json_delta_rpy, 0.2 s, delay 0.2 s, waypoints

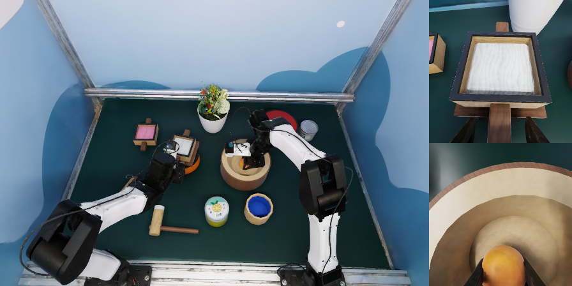R 393 -105 70, -1 34 -94, 100 0 -1, 36. L 372 157 96, 79 -15 -59, -19 -98 0, 51. Camera -80 7 901, 56 1 -83, 3 -100 1

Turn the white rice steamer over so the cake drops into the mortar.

{"right": {"position": {"x": 3.3, "y": 1.4, "z": 38.6}, "rotation": {"roll": 0.4, "pitch": -0.8, "yaw": 0.1}, "grip": 0.31}, "left": {"position": {"x": 2.4, "y": -0.9, "z": 0.5}, "rotation": {"roll": -0.1, "pitch": -0.7, "yaw": -0.6}, "grip": 0.55}}
